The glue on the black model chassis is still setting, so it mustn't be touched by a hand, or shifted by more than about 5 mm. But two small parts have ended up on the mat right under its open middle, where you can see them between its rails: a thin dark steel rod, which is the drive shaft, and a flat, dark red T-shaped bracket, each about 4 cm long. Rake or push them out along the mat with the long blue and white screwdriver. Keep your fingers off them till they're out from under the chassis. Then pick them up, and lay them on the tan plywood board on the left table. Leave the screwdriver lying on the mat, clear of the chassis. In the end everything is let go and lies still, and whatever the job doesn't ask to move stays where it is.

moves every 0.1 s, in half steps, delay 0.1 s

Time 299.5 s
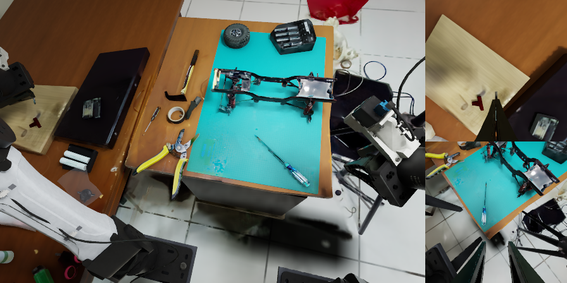C566 R553609284462583540575502566036 L372626342483592535588498548003

L477522506505492507498
L479522506505492505498
L477514508505492505498
L477508508505492507498
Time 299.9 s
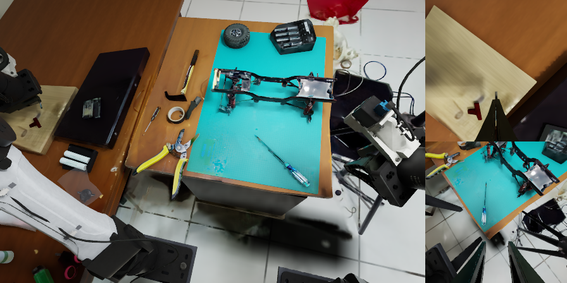C566 R553609284462583540575502566036 L372632342483592534587498549003

L475506510507494507498
L477502508507494507498
L477500510505494507498
L475498508505494507498
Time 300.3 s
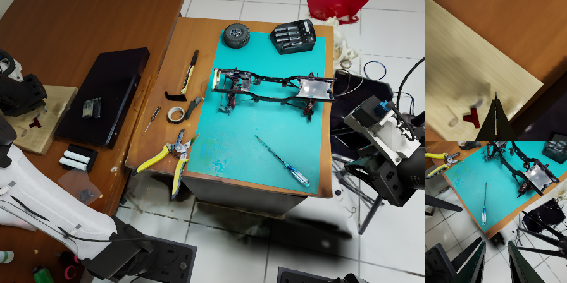C566 R553609284462583540575502566036 L372636341483592534587498549003

L473498511505494507498
L475500510507494507498
L475494510507494507498
L477488510505494507498
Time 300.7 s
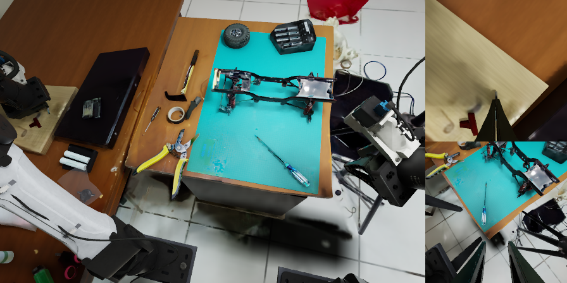C566 R553609284462583540575502566036 L372638342482592535587498549003

L477488508505494507498
L477488508505494505498
L479488508505494505498
L479488508505494505498
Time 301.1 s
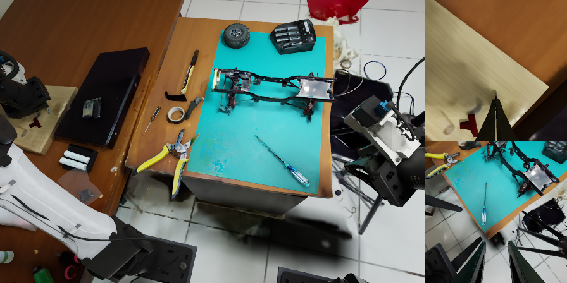C566 R553609284462583540575502566036 L372638342482592535587498549003

L479488508505494505498
L483488505503496506498
L487488504503496504498
L489488506
